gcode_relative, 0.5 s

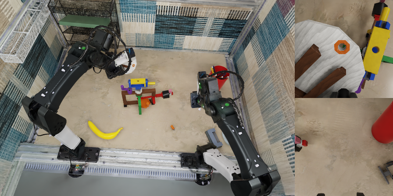R 250 -252 230, 66 1 -75, 11 -99 9, 32. L 325 102 287, 34 -45 -83, -89 -43 -14, 12. Camera -184 -28 946, 49 1 -87, 6 -100 2

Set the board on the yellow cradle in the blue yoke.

T1 G91 G1 X-9.2 Y10.5 Z7.9 A-4.5 B-2.5 C7.9 S32.6
T2 G91 G1 X-38.8 Y-10.8 Z4.5 A-2.3 B-3.9 C-14.3 S0.0
